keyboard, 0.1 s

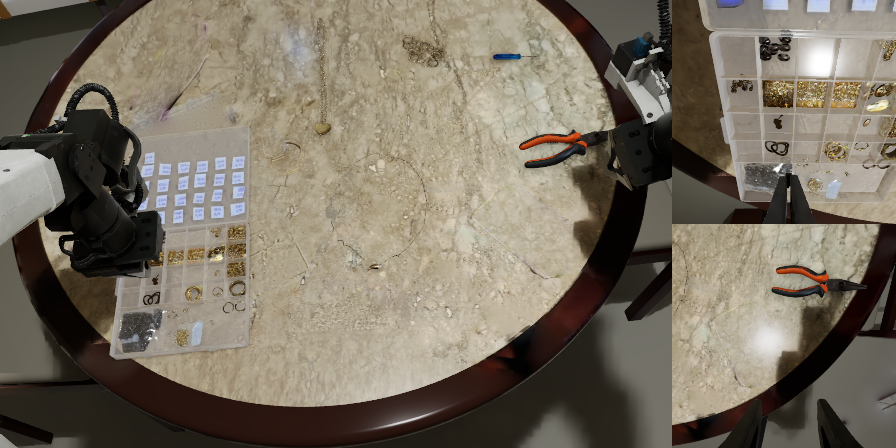R 290 560 397, -12 91 39, 96 0 29, 40. L -315 657 330, 0 100 2, 99 0 11, 3. Camera 727, -8 86 51, 100 9 0

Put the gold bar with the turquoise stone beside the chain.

L> d14 r2 w3 q2 x3
